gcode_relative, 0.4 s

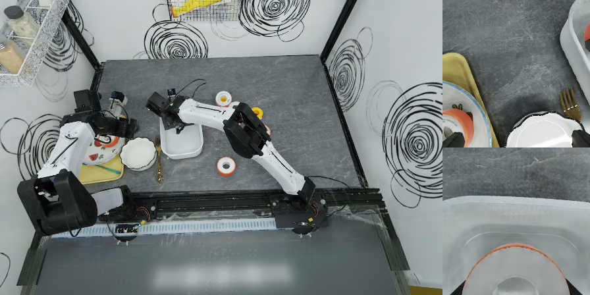R 359 135 43, 53 8 -85, 17 -98 1, 70. L 281 315 126, 51 -15 -84, -26 -97 1, 89. Camera -191 -21 841, 46 -2 -89, -4 -100 0

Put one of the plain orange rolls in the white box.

T1 G91 G1 X-0.1 Y-0.1 Z0.1 A0.0 B0.0 C0.0 S29.6
T2 G91 G1 X0.0 Y0.0 Z0.0 A0.0 B0.0 C0.0 S89.8
